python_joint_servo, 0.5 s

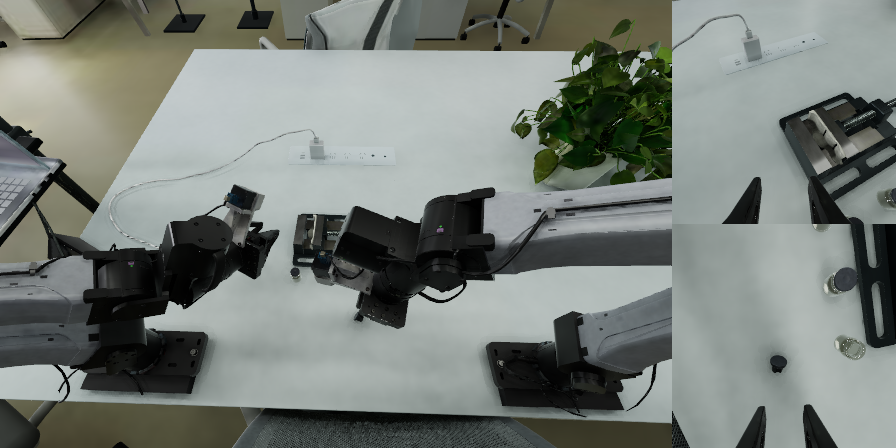R joints 75 90 58 -44 -2 -1, 80 -39 81, 4 25 -97, 97 -25 -3, 28. L joints -61 53 13 5 -30 -17, 205 154 103, 78 -38 -49, -45 -89 -3, 36. Camera -83 5 563, 56 3 -83, 3 -100 -1
right.servo_j([1.301, 1.565, 1.014, -0.766, -0.029, -0.010])
right.gripper.move(0.028)
left.servo_j([-1.070, 0.927, 0.228, 0.094, -0.527, -0.302])
left.gripper.move(0.036)

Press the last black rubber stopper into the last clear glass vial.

right.servo_j([1.345, 1.793, 1.247, -0.986, 0.013, 0.199])
right.gripper.move(0.029)
left.servo_j([-1.064, 0.904, 0.225, 0.101, -0.492, -0.298])
left.gripper.move(0.037)
